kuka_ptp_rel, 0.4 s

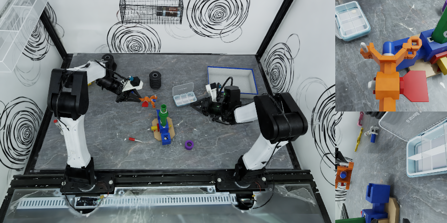R joints 7 95 28 30 -51 38, 323 -135 87, 41 83 -38, 17 -48 -86, 24. L joints -8 119 84 -58 53 95, 354 119 100, -13 -79 -60, -99 17 -1, 13. Camera -196 20 860, 53 -4 -85, -3 -100 3

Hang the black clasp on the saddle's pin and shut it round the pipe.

R: PTP_REL {A1 -1.42, A2 -3.67, A3 -1.43, A4 -4.76, A5 2.19, A6 -12.29}
L: PTP_REL {A1 1.57, A2 -17.23, A3 -20.45, A4 12.66, A5 -4.40, A6 -10.27}
L: GRIP(0.0)
